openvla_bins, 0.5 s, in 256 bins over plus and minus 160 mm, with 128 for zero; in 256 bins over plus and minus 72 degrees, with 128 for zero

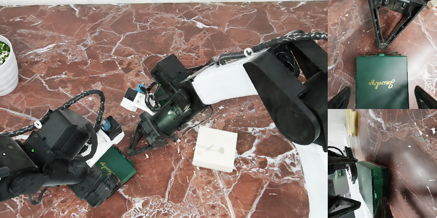R -68 92 771, -73 64 25, 42 13 90, 0. L -129 124 723, 38 17 91, 69 60 -40, 94. Camera 727, 0 -55 -83

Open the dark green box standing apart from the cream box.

128 129 128 128 128 128 0 129 129 128 128 128 128 255
